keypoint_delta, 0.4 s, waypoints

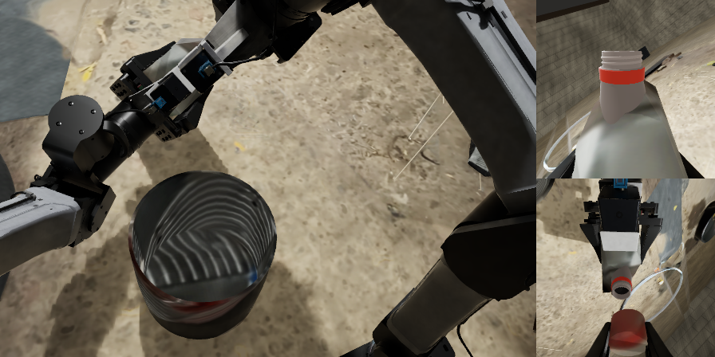R 15 371 420, -36 81 46, -72 -55 42, 31. L -42 499 468, 59 -16 79, 72 55 -43, 72. Camera 717, 12 85 51, 99 -14 0

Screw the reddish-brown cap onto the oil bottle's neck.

R499538534460487487514521473 L500500500470476517530522482
